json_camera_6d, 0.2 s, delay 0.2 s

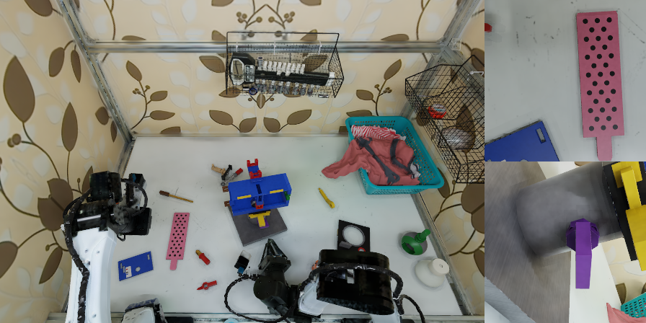R 85 259 869, -7 -66 75, 34 -72 -61, 21. L -270 161 754, 5 24 97, 100 4 -6, 26. Camera 893, -2 -63 -78
{"right": {"position": [0.085, 0.259, 0.869], "rotation": [-0.938, -0.213, -0.273, 0.340, -0.718, -0.607], "gripper": 0.021}, "left": {"position": [-0.270, 0.161, 0.754], "rotation": [0.054, -0.970, 0.237, 0.997, 0.042, -0.057], "gripper": 0.026}}

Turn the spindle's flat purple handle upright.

{"right": {"position": [0.086, 0.255, 0.862], "rotation": [-0.926, -0.232, -0.298, 0.373, -0.687, -0.623], "gripper": 0.022}, "left": {"position": [-0.265, 0.150, 0.758], "rotation": [0.129, -0.973, 0.191, 0.988, 0.109, -0.114], "gripper": 0.025}}
